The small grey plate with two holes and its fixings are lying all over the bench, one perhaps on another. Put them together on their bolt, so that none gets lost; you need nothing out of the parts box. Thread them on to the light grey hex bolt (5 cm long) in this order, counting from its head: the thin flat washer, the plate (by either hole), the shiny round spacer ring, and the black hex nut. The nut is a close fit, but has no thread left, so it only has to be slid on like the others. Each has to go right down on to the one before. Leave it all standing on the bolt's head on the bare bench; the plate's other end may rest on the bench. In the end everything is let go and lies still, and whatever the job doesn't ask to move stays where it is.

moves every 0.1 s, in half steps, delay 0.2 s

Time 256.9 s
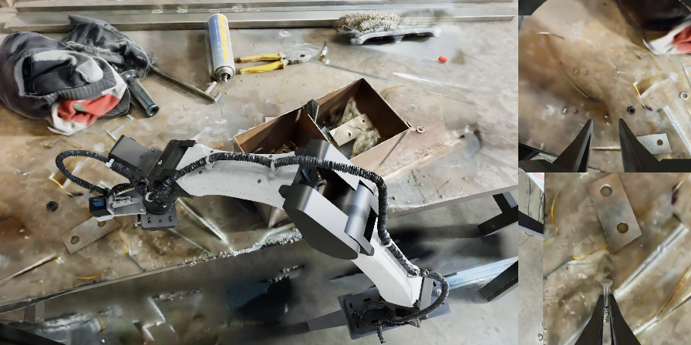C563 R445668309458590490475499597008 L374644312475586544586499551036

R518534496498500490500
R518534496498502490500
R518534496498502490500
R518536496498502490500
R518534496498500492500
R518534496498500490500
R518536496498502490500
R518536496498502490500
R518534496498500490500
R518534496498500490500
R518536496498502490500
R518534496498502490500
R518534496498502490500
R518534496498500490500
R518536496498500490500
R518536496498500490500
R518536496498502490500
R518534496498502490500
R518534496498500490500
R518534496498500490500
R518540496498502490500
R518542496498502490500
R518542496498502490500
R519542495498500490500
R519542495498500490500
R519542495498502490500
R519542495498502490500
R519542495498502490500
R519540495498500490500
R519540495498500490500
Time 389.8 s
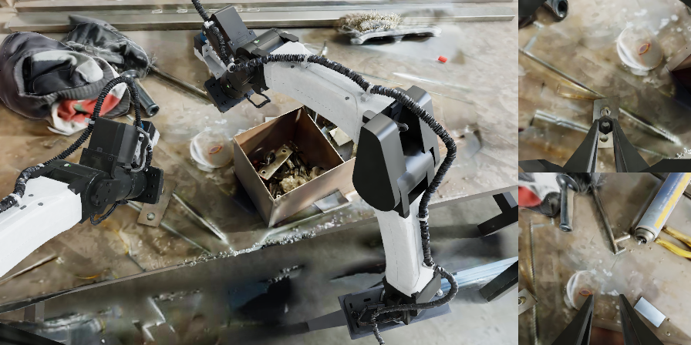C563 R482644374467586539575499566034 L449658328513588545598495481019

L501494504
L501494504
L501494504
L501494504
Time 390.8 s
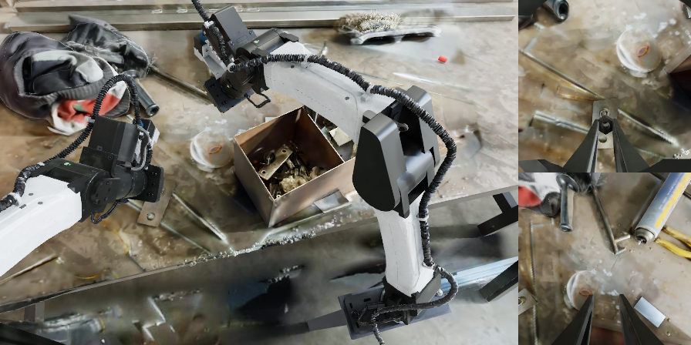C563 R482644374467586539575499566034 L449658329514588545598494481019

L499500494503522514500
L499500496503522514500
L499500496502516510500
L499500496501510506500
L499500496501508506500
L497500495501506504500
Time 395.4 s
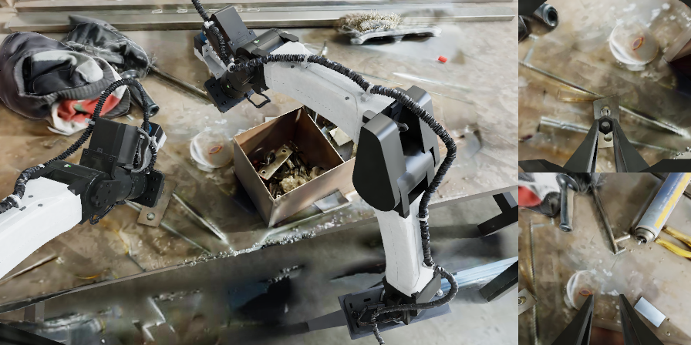C563 R482644373467586539575500566034 L450658328514588545595501468019

L495498503500496498500
L493498504499490496500
L493498504499490496500
L495498503499492496500
L495498503499492496500
L497498503499494496500
L497498503499494496500
L497498503500494498500
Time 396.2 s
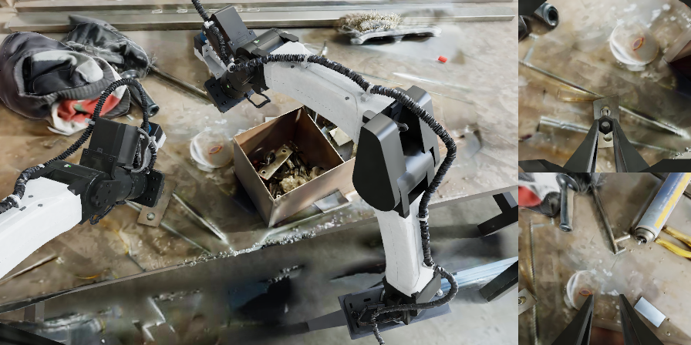C563 R482644373467586539575500566034 L450658328514588545595501469019

L497498503500494498500
L497498503499494496500
L497498503499494496500
L497498503500494498500
L497498503500494498500
L497498503500494498500
L497498503499494496500
L497498503499494496500
L497498503
L497498503
L497498503
L497498503
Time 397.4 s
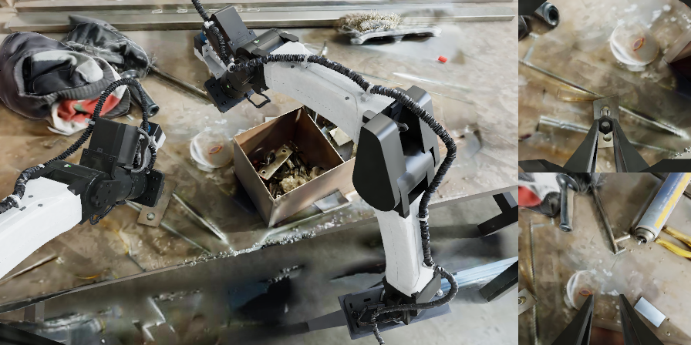C563 R482644373467586539575500566034 L450658328514588545595500470019

L497498503
L499498502
hold
hold
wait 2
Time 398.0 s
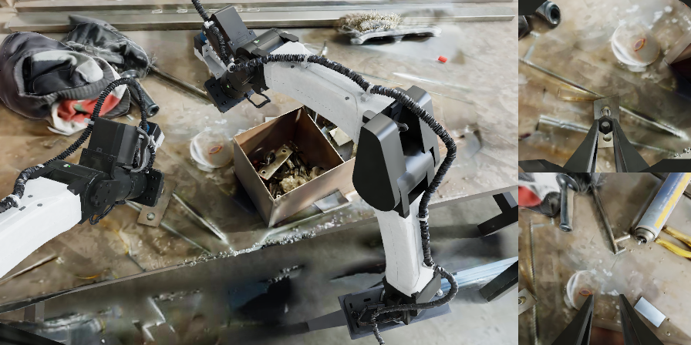C563 R482644373467586539575500566034 L449658328514588545596500471019

hold
L500500502501504504500
L501502504501508506500
L501506504501510506500
L503508503501510506500
L503514505501506504500
L503520505
L503526505
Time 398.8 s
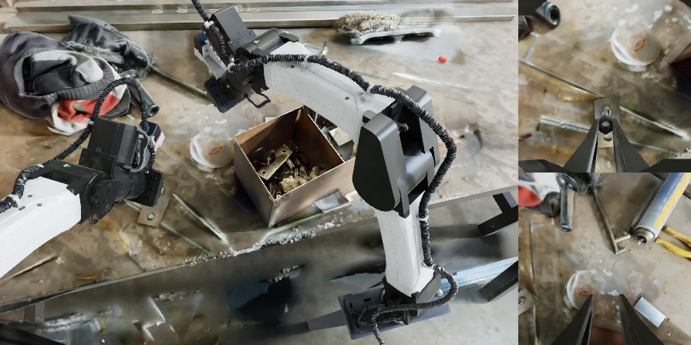C563 R482644373467586539575500566034 L449658328514588545595500470019

L503530505500502500500
L503534503
L503540503
L503542503498500500500
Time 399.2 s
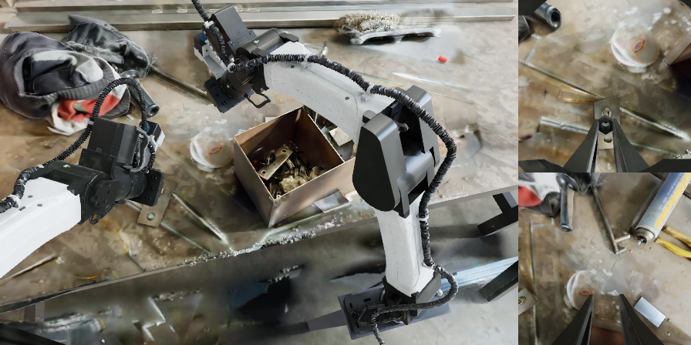C563 R482644373467586539575500566034 L449658328514588546595500470019

L500500500500500500500
L500500500
hold
hold
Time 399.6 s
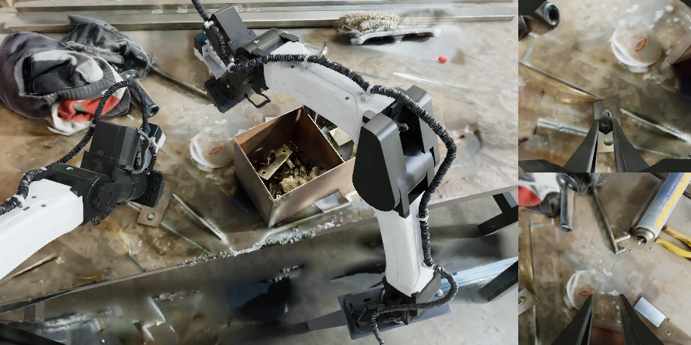C563 R482644373467586539575500566034 L449659328514588546595500470019

L500504502
L500510502
L500512502
L501518504
L501524504
L501526504
L501532504500498500500
L500538502
L501538504
L503542503
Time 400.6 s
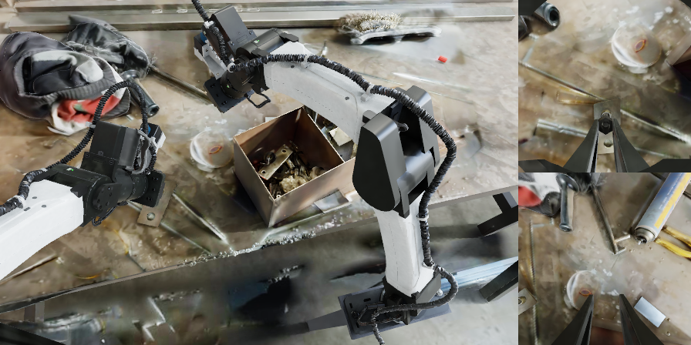C563 R482644373467586539575500566034 L449660329514587547596500471019

L503544503496498501500
L503542503
L503538503
L502532501
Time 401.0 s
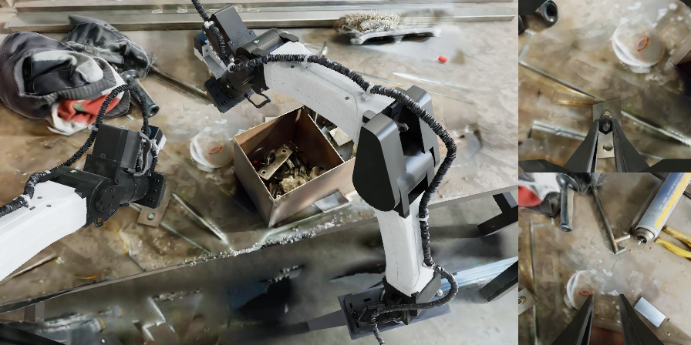C563 R482644373467586539575500566034 L450662329514587546596500471019

L502528501
L502528501
L502528501
L502528501
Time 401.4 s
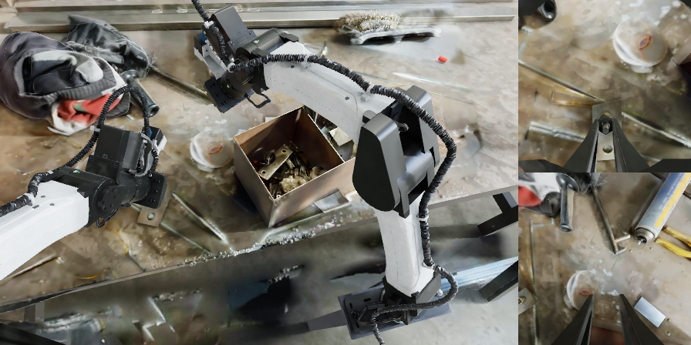C563 R482644373467586539575500566034 L450663329514588546596499472019

L502528501
L502528501
L502522500
L502512500
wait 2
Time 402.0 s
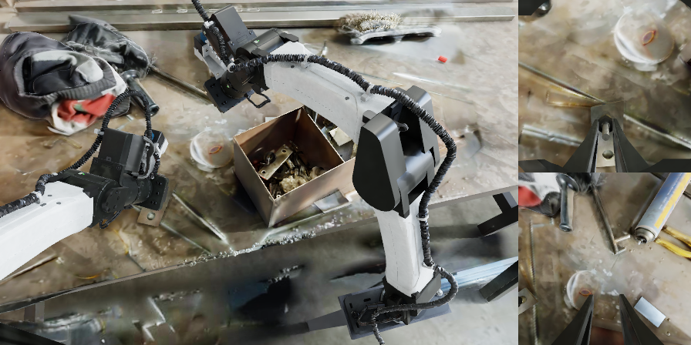C563 R482644373467586539575500566034 L450666329514588545596499472019

hold
hold
L498502500500500500515
L498502500500500500515
L498502500500500500510
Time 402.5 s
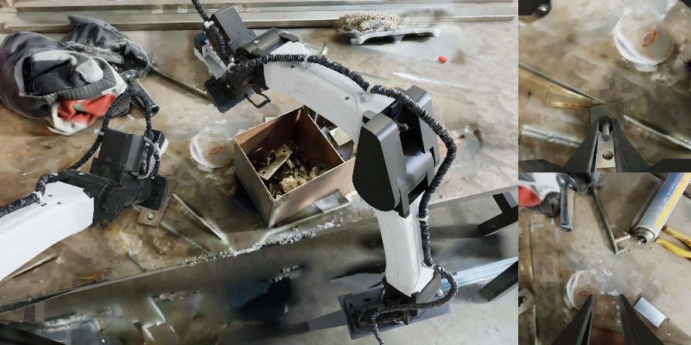C563 R482644373467586539575500566034 L450666329514588546596499472021

L499504496
L499504496
L501504496
L500474492
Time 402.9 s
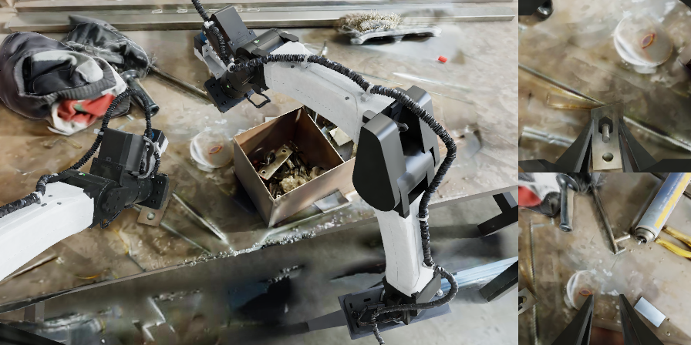C563 R482644373467586539575500566034 L450666330514587547596499472033

L497444488
L494416475
L492388465
L485380446
L478392423
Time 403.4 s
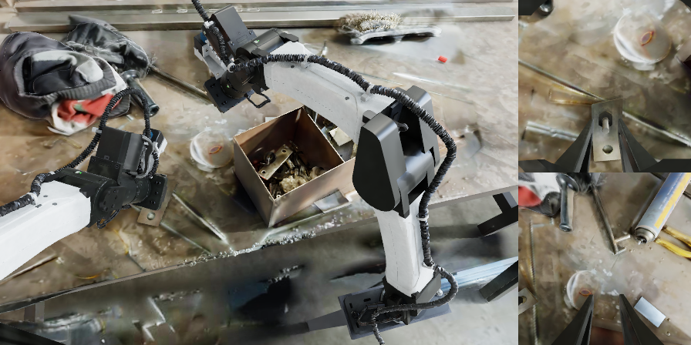C563 R482644373467586539575500566034 L449662328514588546596499472033

L476426417492500502500
L479454421490502502500
L481480430488502503500
L483490438488502503500
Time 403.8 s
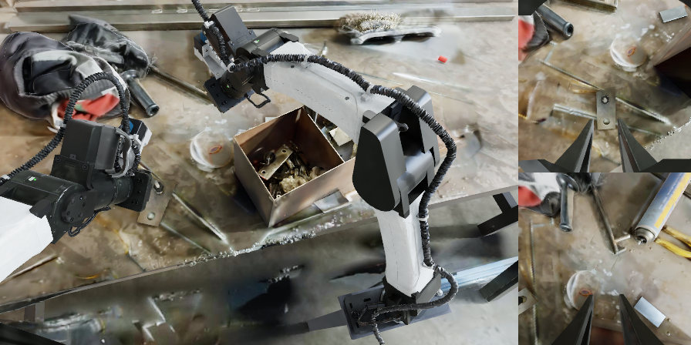C563 R482644373467586539575500566034 L447646322515585551596499472033

L487492446488502503500
L489490455490502502500
L490490457492502502500
L490488457494502501500
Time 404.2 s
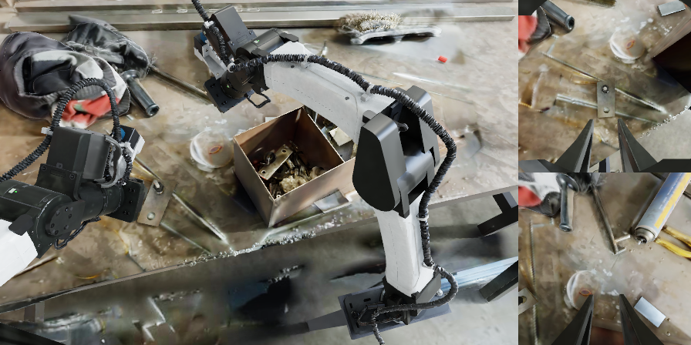C563 R482644373467586539575500566034 L446644317515586549596499472033

L490488457494502501500
L490486459494502501500
L492490465494502501500
L493494469492502502500
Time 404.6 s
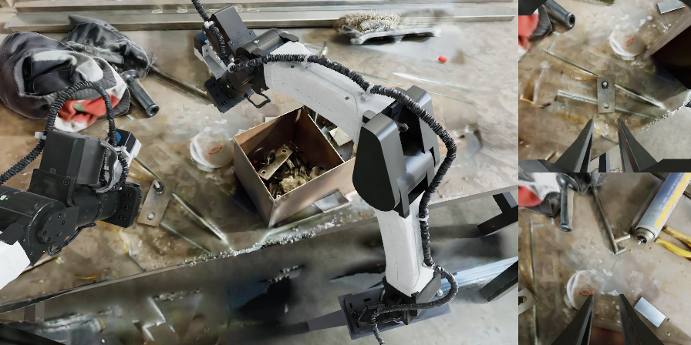C563 R482644373467586539575500566034 L445643314515586548596499472033

L493496471494502501500
L494496473494502501500
L494496475
L494494475
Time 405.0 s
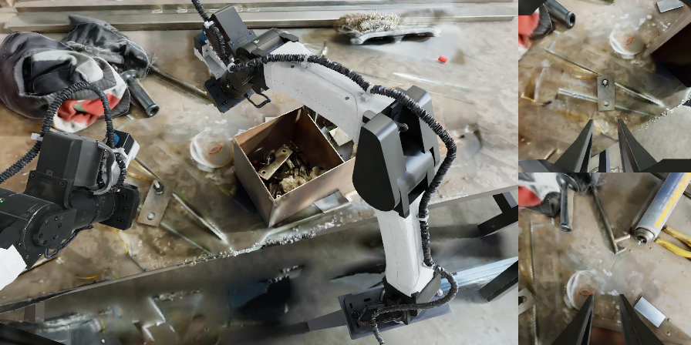C563 R482644373467586539575500566034 L445642313514587548596499472033

L494494475
L494494477
L494494477
L494494477
L494494477
L494494477
L495496479
L496498484
L500502490
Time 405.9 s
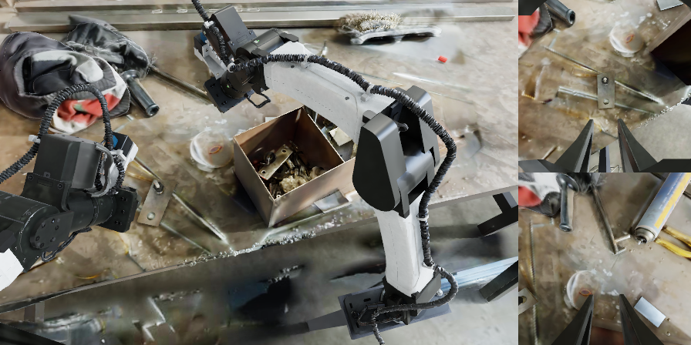C563 R482644373467586539575500566034 L444642311514587547596499472033

L501504494
L501502496
L501502496
hold
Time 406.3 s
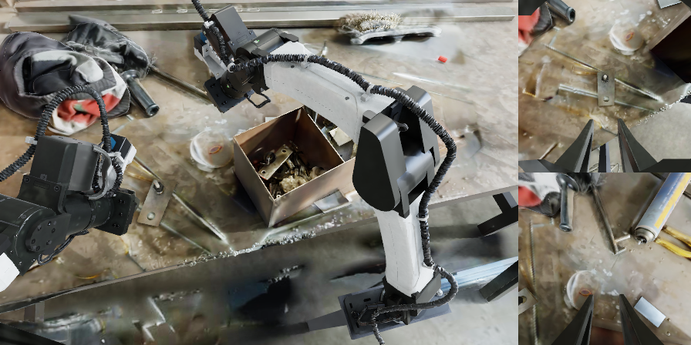C563 R482644373467586539575500566034 L444641310514587547596499472033

hold
hold
hold
hold
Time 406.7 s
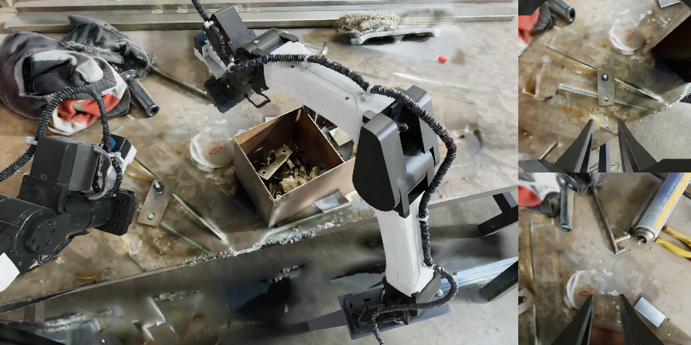C563 R482644373467586539575500566034 L444642310514587546596499472033

hold
hold
hold
hold
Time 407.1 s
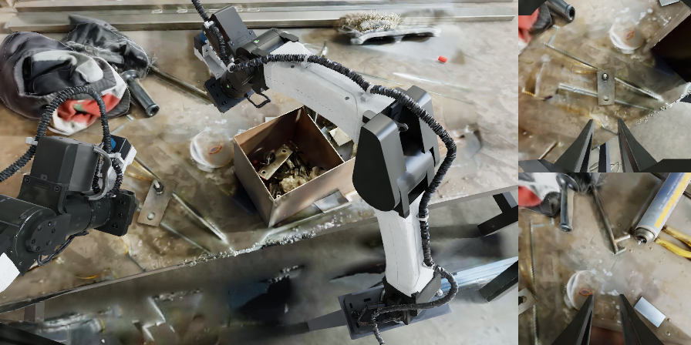C563 R482644373467586539575500566034 L444642310514588546596499472033

hold
hold
hold
hold
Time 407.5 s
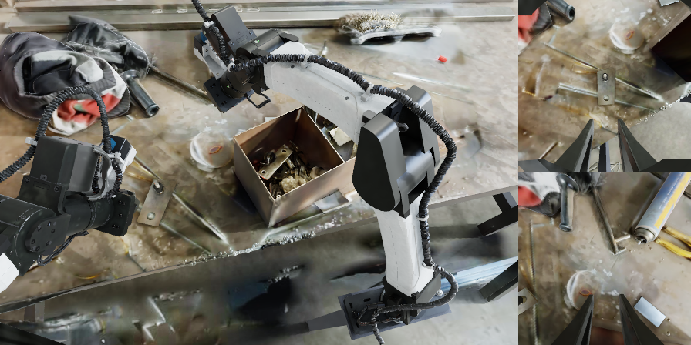C563 R482644373467586539575500566034 L444642310514588546596499472033

done
